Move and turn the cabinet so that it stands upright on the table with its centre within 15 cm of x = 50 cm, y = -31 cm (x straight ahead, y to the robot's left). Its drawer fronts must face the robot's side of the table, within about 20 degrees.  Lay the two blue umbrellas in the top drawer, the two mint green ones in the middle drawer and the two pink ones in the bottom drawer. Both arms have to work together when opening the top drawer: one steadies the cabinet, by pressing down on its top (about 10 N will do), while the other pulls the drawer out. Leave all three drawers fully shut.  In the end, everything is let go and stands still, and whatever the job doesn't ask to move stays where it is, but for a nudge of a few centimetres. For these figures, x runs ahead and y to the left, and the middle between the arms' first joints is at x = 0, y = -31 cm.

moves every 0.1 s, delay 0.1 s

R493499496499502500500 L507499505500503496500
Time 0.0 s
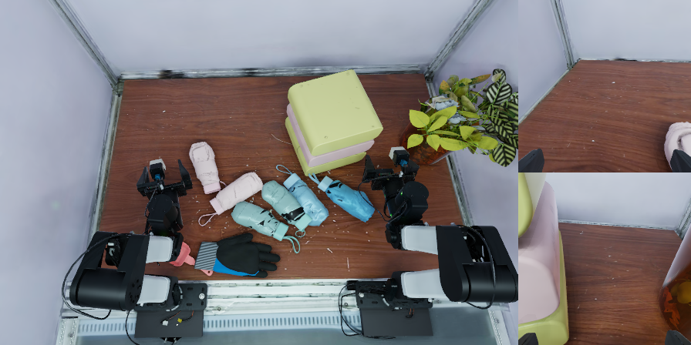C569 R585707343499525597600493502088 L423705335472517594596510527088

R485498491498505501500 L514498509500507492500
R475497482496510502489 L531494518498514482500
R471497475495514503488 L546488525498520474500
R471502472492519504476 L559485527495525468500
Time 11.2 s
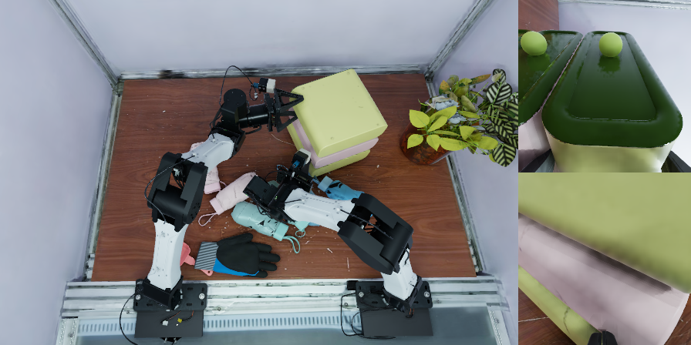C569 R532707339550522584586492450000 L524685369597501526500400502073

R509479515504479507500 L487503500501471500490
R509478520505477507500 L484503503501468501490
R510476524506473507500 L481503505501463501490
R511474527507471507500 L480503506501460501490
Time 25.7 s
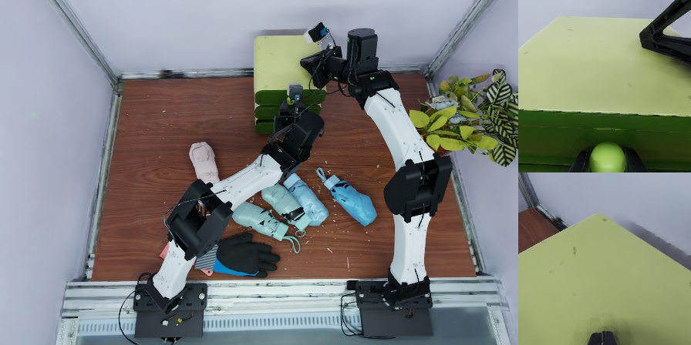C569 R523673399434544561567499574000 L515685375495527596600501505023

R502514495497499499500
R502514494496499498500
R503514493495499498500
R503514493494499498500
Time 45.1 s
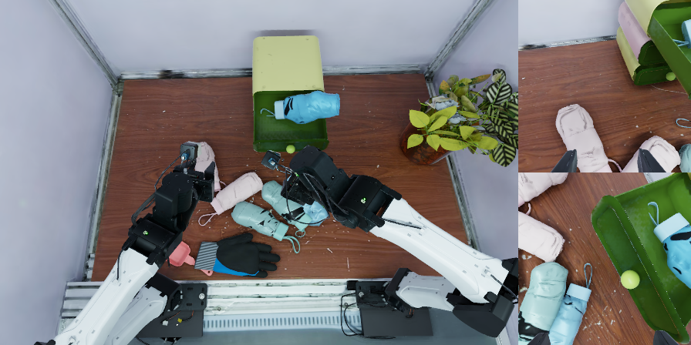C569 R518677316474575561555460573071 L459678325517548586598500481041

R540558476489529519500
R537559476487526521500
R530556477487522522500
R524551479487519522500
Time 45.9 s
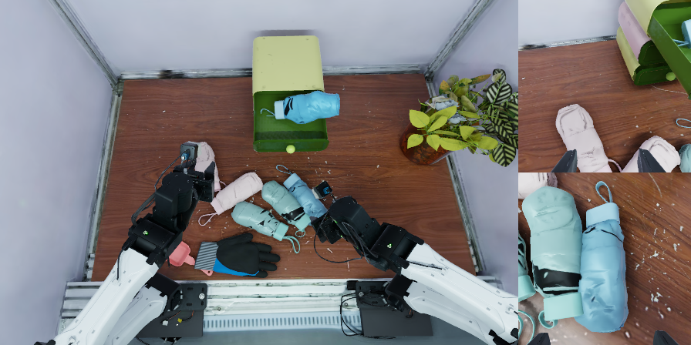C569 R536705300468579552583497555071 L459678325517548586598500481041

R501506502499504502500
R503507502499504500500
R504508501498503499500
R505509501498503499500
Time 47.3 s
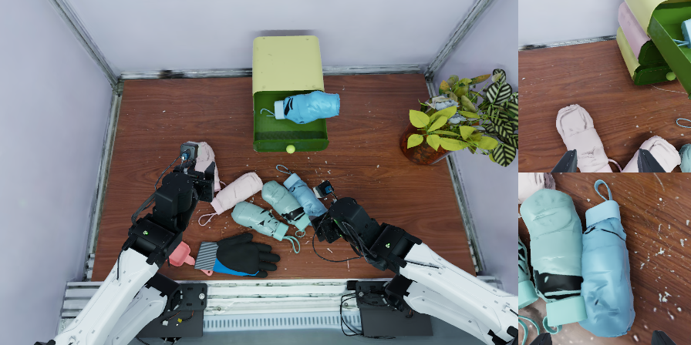C569 R536708301468579552586500552066 L459678325517548586598501480041

R489531529501496500500 L541480523502525512505
R482537532501494501500 L551476528503532516509
R476535533503492503500 L556477529504536518507
R472524531505492505500 L559480528504539519511
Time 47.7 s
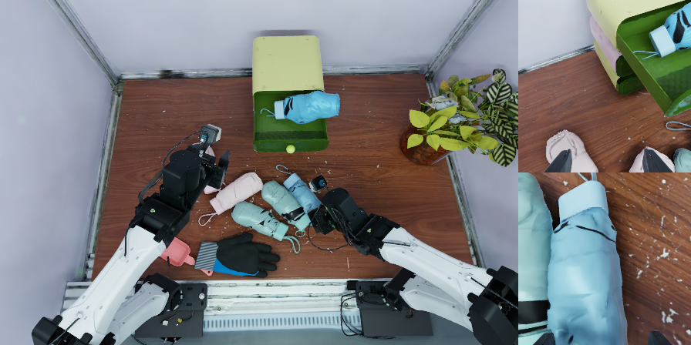C569 R536721309473583549586498550064 L470671334530549582591512460050

R473518528506493506500 L560484526504540520508
R479512522505495504500 L560490524505540520511
R483508518505496503500 L559496522505540520507
R486499513505496504500 L558504520506540520507
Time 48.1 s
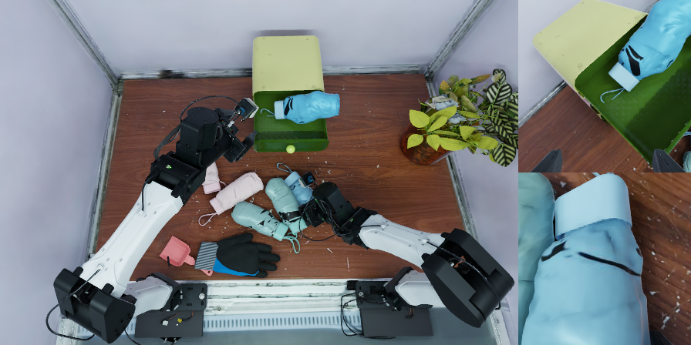C569 R531731315470582549584499554064 L487663347548552571568530433064

R489495510504497503500 L558510518506541520500
R492495506502497502460 L553517515506539519500
R492496505502497502460 L548521512506537518500
R494497504501497501468 L536523503504529514500
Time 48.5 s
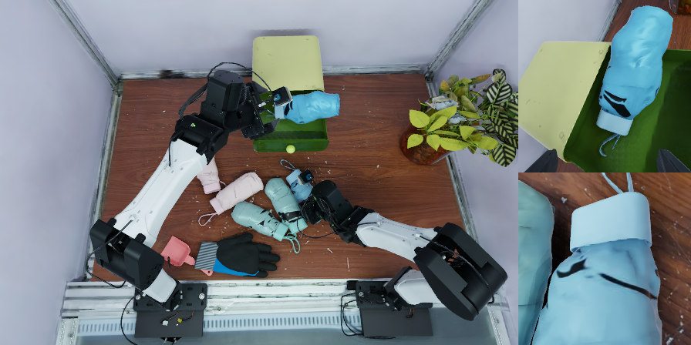C569 R530731317468580551584500554045 L505663359562557554529548417068

R493497504501497501473 L527521498502523510500
R493497504501498501473 L517517492500515506500
R494497503501498501473 L512511493499510504500
R496487502 L509510493498506502500
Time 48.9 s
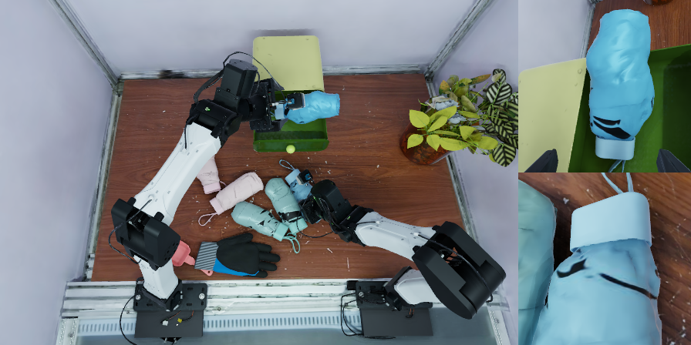C569 R529731318468580551584499555045 L509666360565560547512553416068

R498478501 L509509494497505501500
R500463499 L509510495496504501500
R502449497 L508510495496503500500
R513441498501492499490 L507509496497502500500
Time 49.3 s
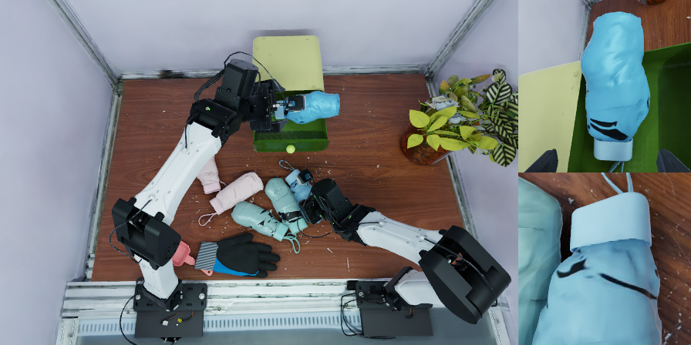C569 R529725317467580549583499556045 L511666359565561545509553415068

R527442498499485495490 L504507497
R541452495497479491490 L501505499
R545461489496473488490 L500505500
R542466484496468488490 L499505500
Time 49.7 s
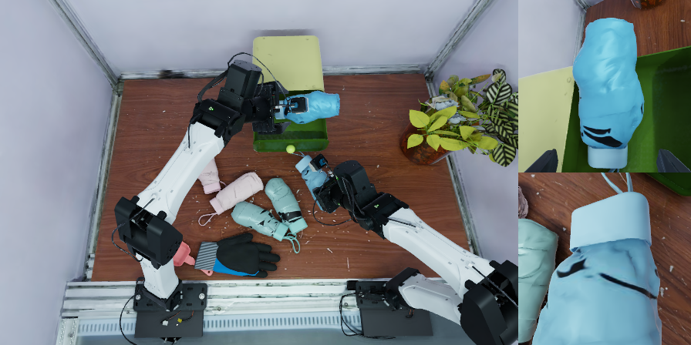C569 R541707321466581548576494564044 L512667359566561543507552415068

R538465483497466488490 L499504500
R534461486499465490490 L499503500
R531457489501464491490 L499502500
R529455496502464493490
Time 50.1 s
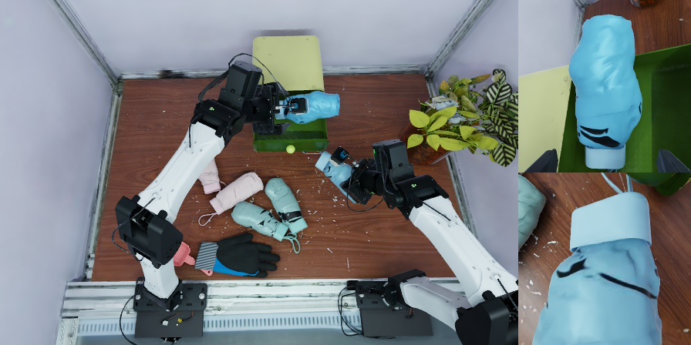C569 R554698322466585540559487579044 L512668358566562543507551415068

R527456502500464493490
R522459510500465496490
R518459516500465499490
R512463520500468505490 L500498501
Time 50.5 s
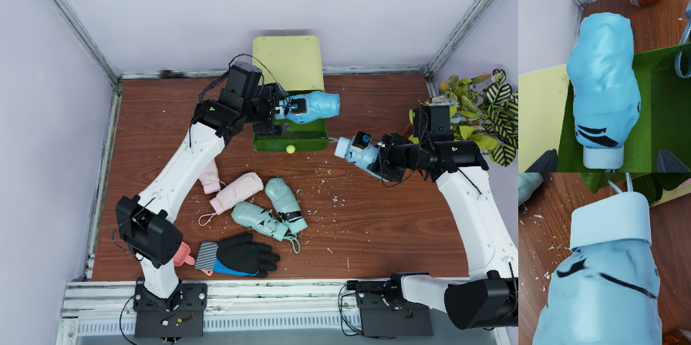C569 R567681333463587534531477592044 L512668358566562542508551414068

R507465522500470509490
R503471520501473513490
R500473518502475516490
R496479508501480516490
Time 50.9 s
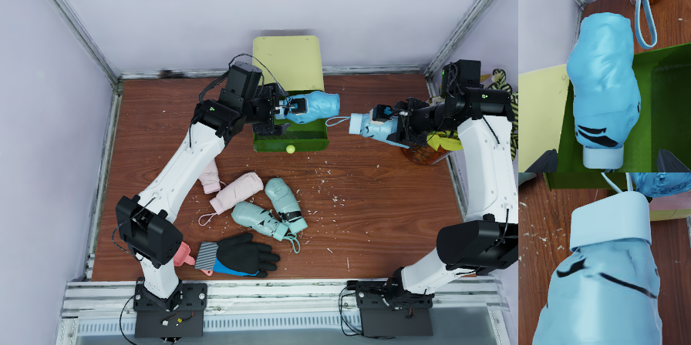C569 R574673349452583529509472595044 L512668358566562542508551414068

R493482500500484515490
R488487488497489512490
R486488483496493510490
R485490482495495509490
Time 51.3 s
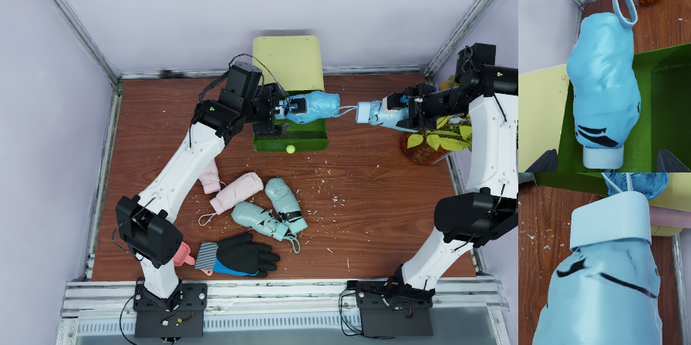C569 R577671354445579526501469595044 L512668358566562542508551414068

R487491484496497508490
R488491486496498507490
R489491487496498507490
R490492488496499506490
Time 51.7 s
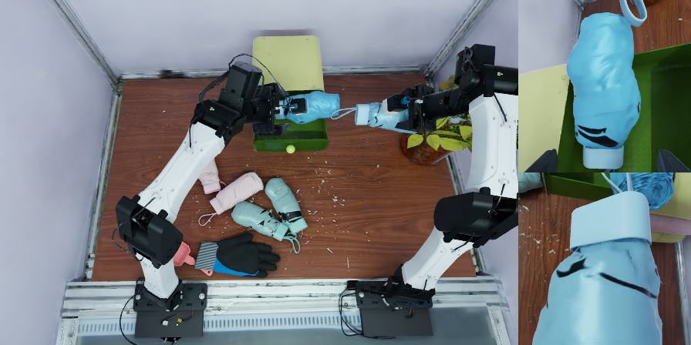C569 R575670352442578524500471596044 L512668358566562542508551414068

R493493491497499504490
R495496494498499503490
R497497496
R499499498
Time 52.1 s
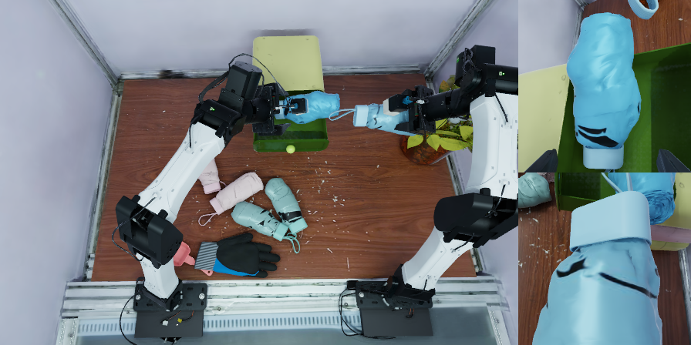C569 R573668350438576522500472596044 L512668358566562542508551414068

hold
hold
R500502498
R500502498
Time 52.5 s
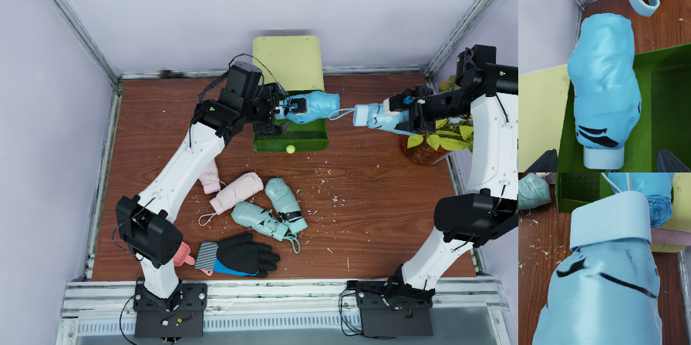C569 R573668350438576522500472596044 L512668359566562543508551414068

R500502498
R500502498
R500502498
R500502498
R500502498
R500502498 L507505504
R500502498 L514511509
R500502498 L525521516
R500502498 L532530520
R500502498 L532533520
R500502498 L529529519
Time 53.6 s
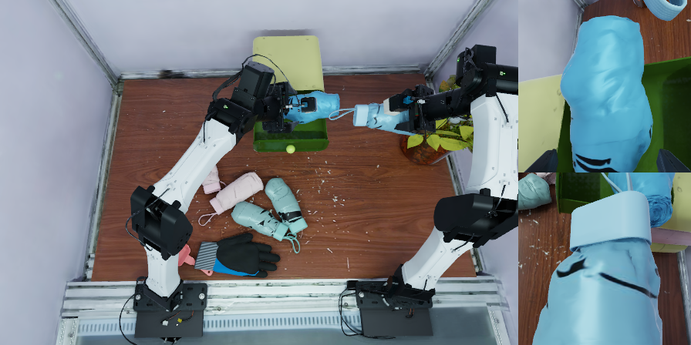C569 R573668350438576522500472596044 L520676364566562542507551414068

R500502498 L522519516
R500502498 L517511513
R500502498 L510506507
R500502498 L506505504
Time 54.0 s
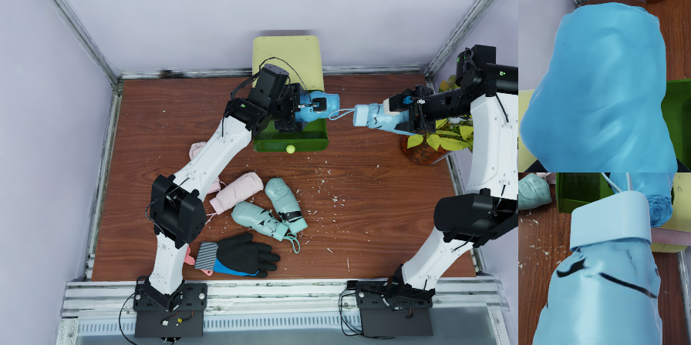C569 R573668350438576522500472596044 L526681368566562543507551414068

R500501498 L503504502499500500460
L502504502499500500460
L502505502499500500462
L502505501499500500464
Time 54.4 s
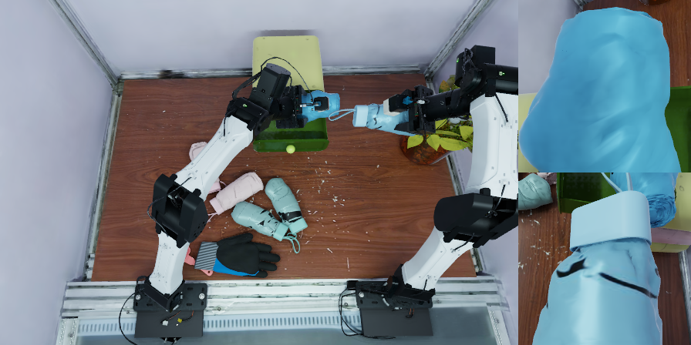C569 R573668350438576521500473596044 L526680368566561543508552415053

L502506501499500501464
L502506501499500501464
L495504501499500502490
L488501499498499504490
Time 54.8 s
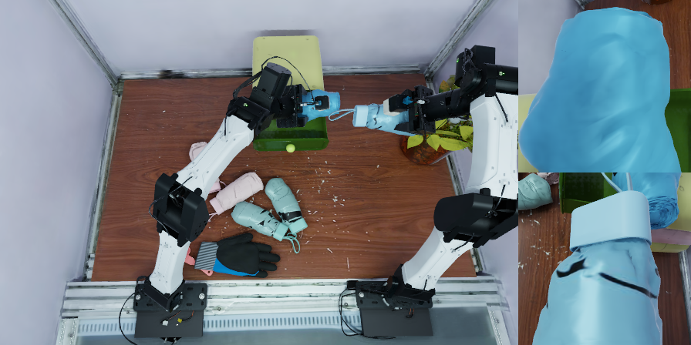C569 R573668350438576521500473596044 L527681369566561544508552415053

L479500500498498507490
L472500499499498509490
L469502500499497511490
L465503501499496512490
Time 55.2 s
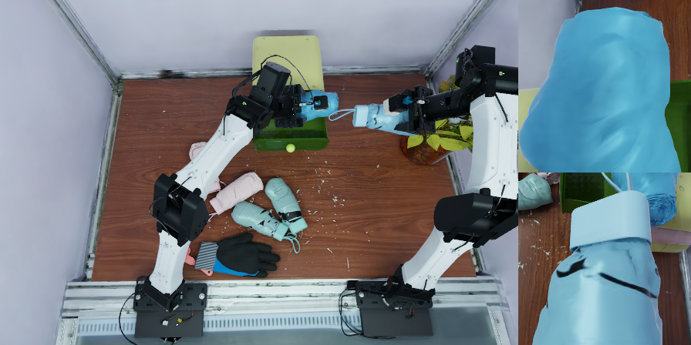C569 R573668350438576521500473596044 L524681369564564543507551415053

L468507499499493520490
L472511499499490527490
L478514499500490528490
L484519497499492525490
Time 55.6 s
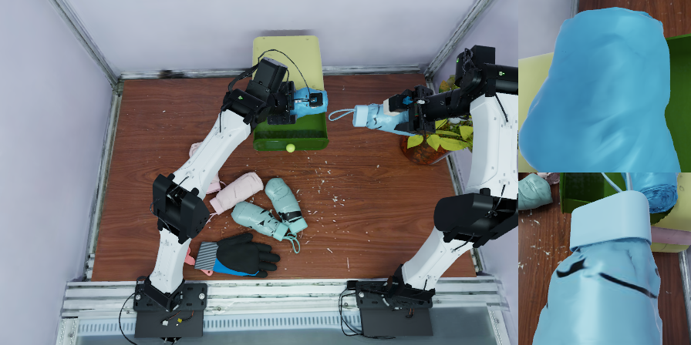C569 R573668350438576521500473596044 L518680371549572549506553416053

L485520495498494520490
L485522495497496515490
L485523493496497512519
L485523491495498511519
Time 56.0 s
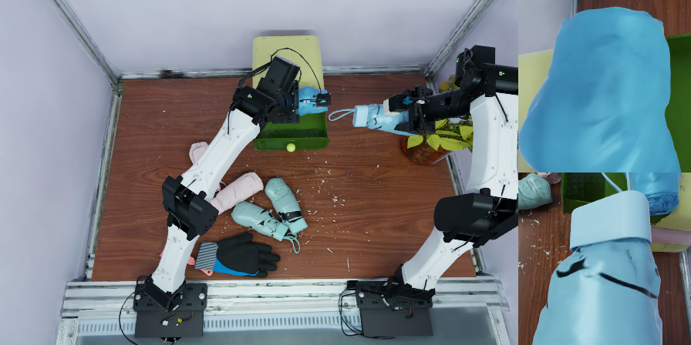C569 R573668350438576521500473596044 L518679371541575552504556417055

L485523488495498510516
L488512490498499506500
L490507491498500504500
L491497492
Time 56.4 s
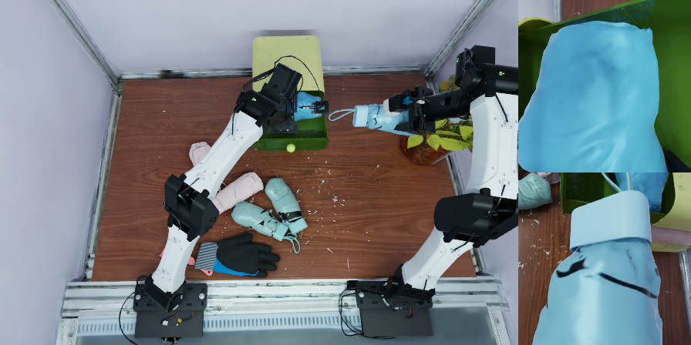C569 R573668350438576521500473596044 L517686370535579550502553415071

L488489486499500503500
L484480481499500503500
L477464471499500503500
L472447464
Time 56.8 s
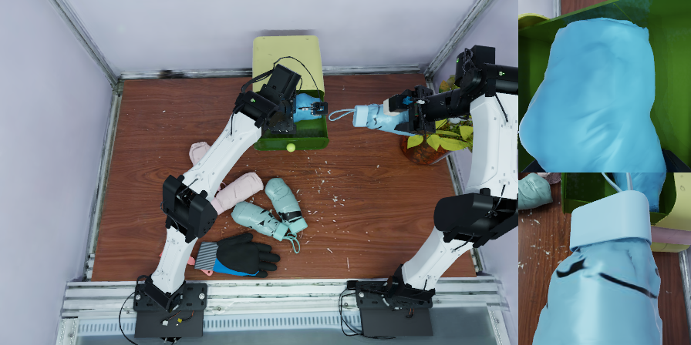C569 R573668350438576521500473596044 L515685368534580549502552414071

R489498500 L469441464500498500500
R478496502 L468445467501495498500
R453491505 L460456471500484492492
R435485508500500500490 L452467472499474487492
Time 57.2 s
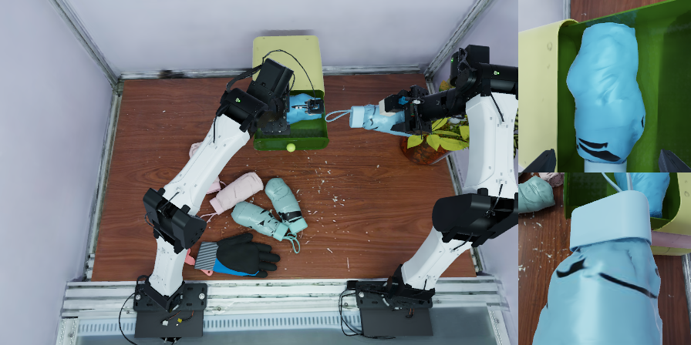C569 R569668349438576519498475597044 L510671360535579551505553415069

R424480513504502499490 L446475473500467481489
R422476521509504498490 L444473481504463476493
R423483529511507498490 L444476482507461472490
R423486540514509500490 L446480482508461470494
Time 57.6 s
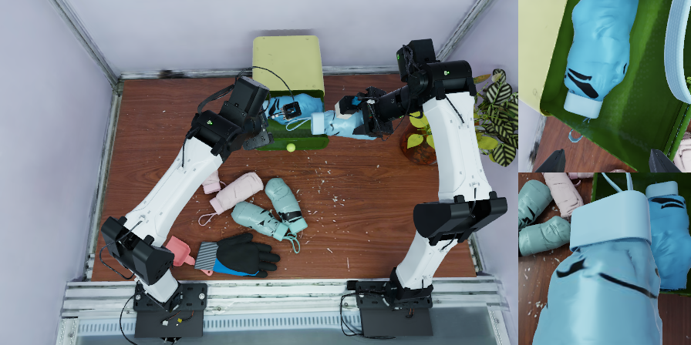C569 R540664343440580508491483598044 L492668348529576559541545421054

R426500548514510502490 L448489478509462468490
R429509553514510505490 L448493477509463467493
R446509553514509506490 L448501474510463466493
R458503552516508508490 L448504473511464465500
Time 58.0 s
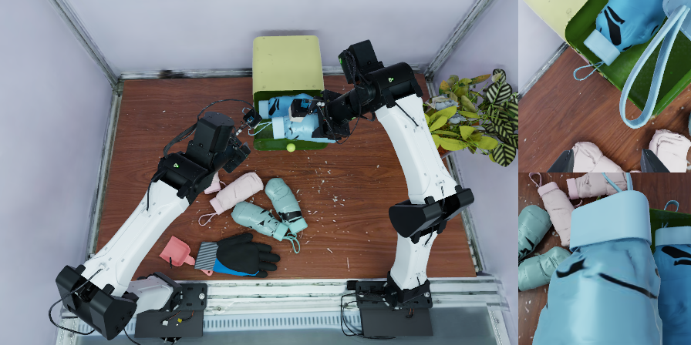C569 R520670343444583505492489599044 L476672337525566570577531444044

R473492549518507509490 L453509474511467466500
R481483545520505509490 L457510477511469468500
R485481541520504509490 L468505486510476474500
R485482539519503509490 L476501492509482480500
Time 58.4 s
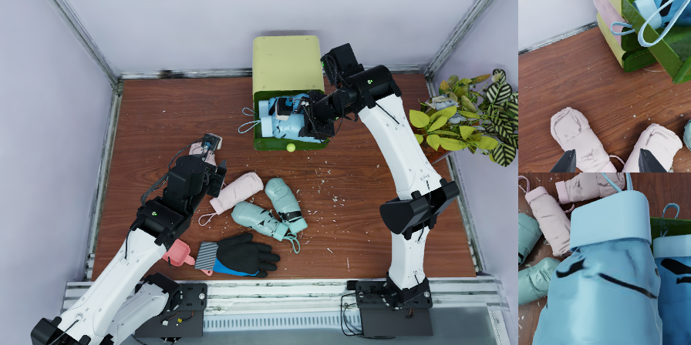C569 R517673346445583507496489599044 L464681326520556580595508470042

R485482538519502509490 L485494499508488488500
R486483537519502508490 L489493500506492493500
R486483536518502508490 L492492501505495496500
R487484533517501507490 L492494500504496498500
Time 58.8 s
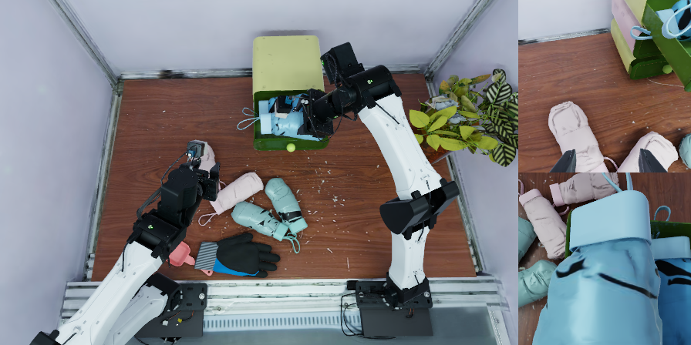C569 R516673348444582510498486599044 L462680326519551584598500478042

R488484529516501507490 L492496499504497499500
R490485526514500506490 L492497498504497500500
R491487523513500506490 L493497498503498500500
R492486519511500505490 L495498500
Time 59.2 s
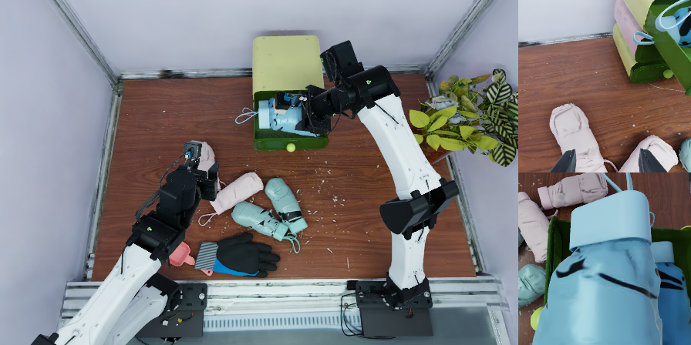C569 R515672351442580515499481598044 L461679326518549586598499480042

R493488516510500504490 L497499501
R495490512507500503490
R497492509506500502490
R498494506504500502490
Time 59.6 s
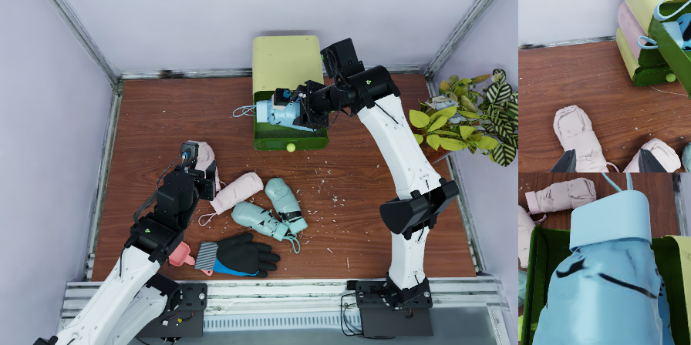C569 R513670355440577519500475597044 L460679326517548586598499481042

R499495504
R500497501
R500498499
R500498498
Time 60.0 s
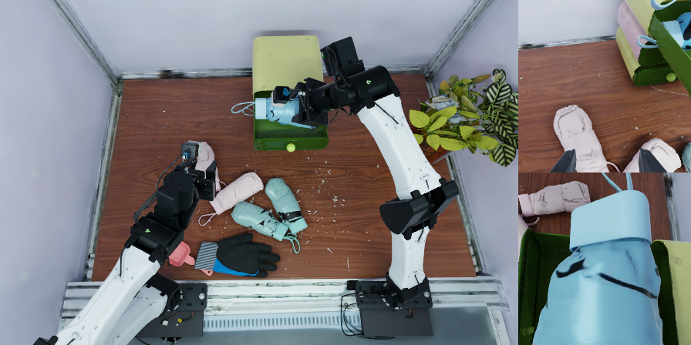C569 R513669356439576521500473596044 L460679326517548586598499481042

R500499498
R501499498
R501499498
R500499498
R500499498
R500499498
R501499498
R500499498
R500498498
R500498499
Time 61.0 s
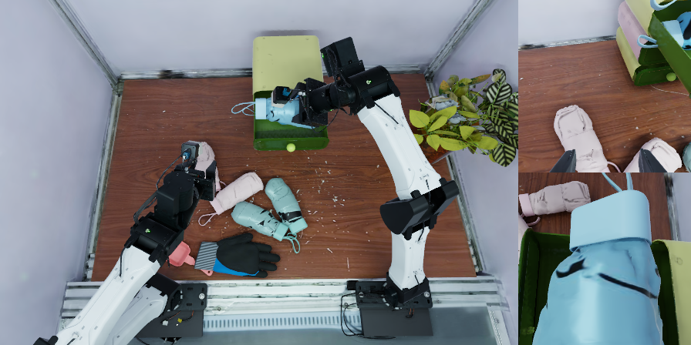C569 R513669356439576521500473596044 L460679326517548586598500481042

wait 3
R499505498496500500490 L503503498498505502500
R499511497492500500490 L506507497497511504500
R498523495488500500490 L511512492495522508500
R496537496485499500490 L517518488493531511500
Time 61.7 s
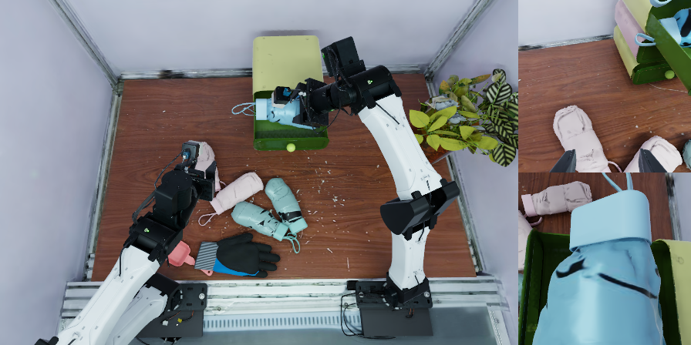C569 R513668355439576520500474597044 L460679326520549585597501476042

R496550498486499499490 L521522483492538513507
R497557499487500499490 L525524480491543513507
R497551503491500499490 L527522478492545513509
R497533506497501501490 L528518477493546512506
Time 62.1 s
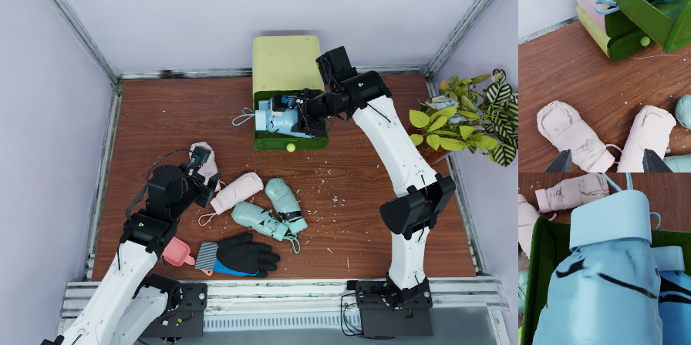C569 R513682352441580509498488599044 L463688323541561568582510443051

R496518508 L527514477494547510508
R496515506 L525514476494547509506
R497507504 L523516476494547507508
R497501503 L522517474494547507506
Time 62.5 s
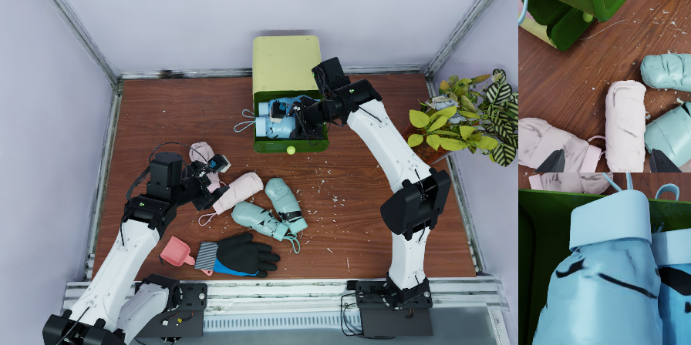C569 R513688353440580510499487599044 L468693320555569546554513417060

R498502503500500502521 L521517473493547506508
R498503504499500501521 L520517473493547505506
R498503506499500501517 L519517472493546504500
R499504506 L518517469492546504500
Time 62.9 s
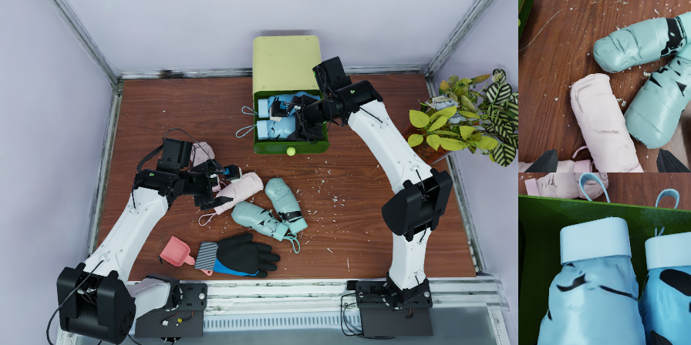C569 R512686355439578512499484599064 L474701316562578513508510401069

R500507505 L517516467491546503500
R501513502495500499500 L516515467491545503500
R508511499494500498500 L511510469491536501500
R515504497494500497500 L507506471491528500500
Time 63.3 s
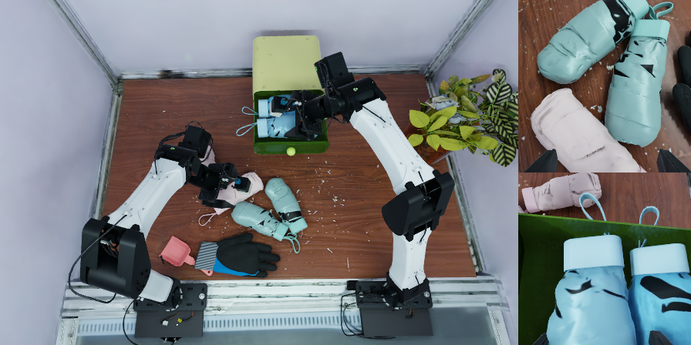C569 R512682356437576514499482598064 L479707312557581485466506406069

R526490495494500497500 L503500476492517500500
R534478492494500497500 L502498481492510500500
R530482490493501497500 L502497484492506500500
R523492488491502497500 L502497486492504500500
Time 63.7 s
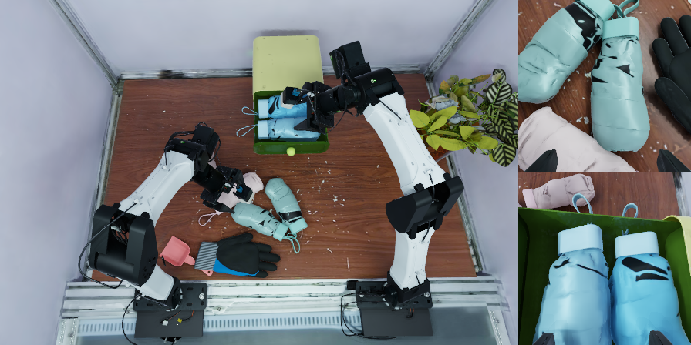C569 R521671358436575519503478598064 L479708309554581477454506411069

R508504485489512497500 L502498488492503500500
R497505484490522498500 L502498488492502501500
R490500480495532500494 L502498489493501500500
R485493482502538502494 L501497490494500500500
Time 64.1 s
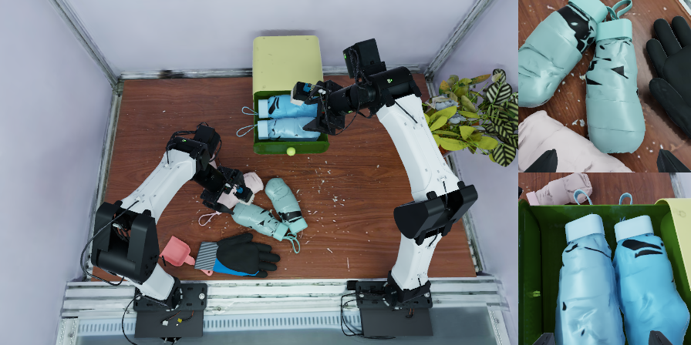C569 R522670350440577521517486598062 L480708308553580473452502412069

R485493484508543504493 L501497494496500500500
R487495489512546506500 L501498497
R491503494514547509495
R494506498517548511500
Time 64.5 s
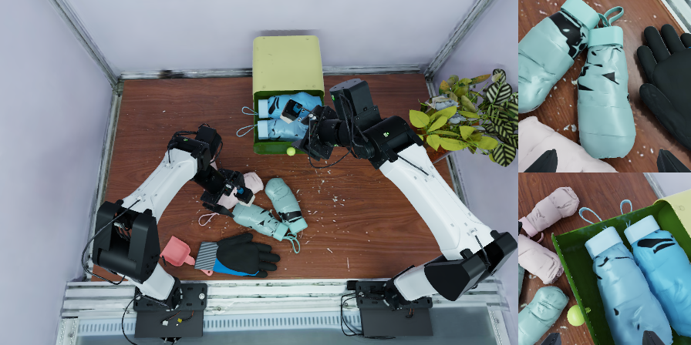C569 R516667336448572546549480585054 L480707306553579470452499412069

R497510502519549514495
R498510505521549516500
R501512508522548519494
R503512509523548521500
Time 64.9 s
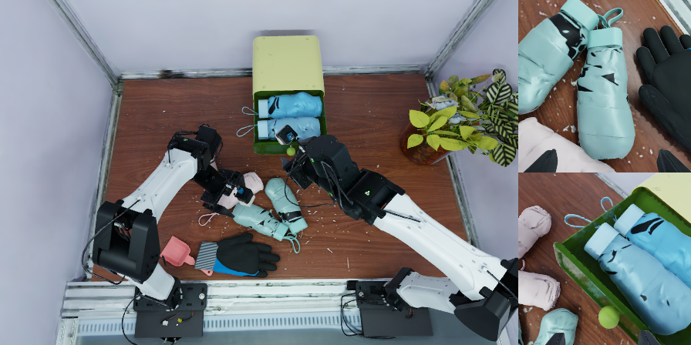C569 R513672329460560570574477563049 L480707306553579470452499412069

R505515509523547524500
R506517508523547526500
R507520511520541523500
R509523512517536520500
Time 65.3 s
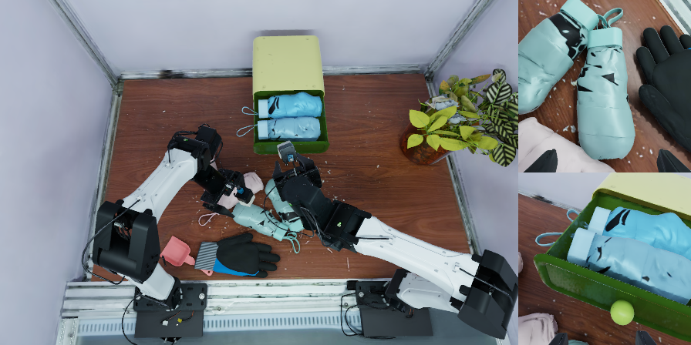C569 R511680328482538591596488524046 L480707306553579470452499412069

R511513521513526514500
R510505529510518509500
R509503533506512505500
R508504535504509501500
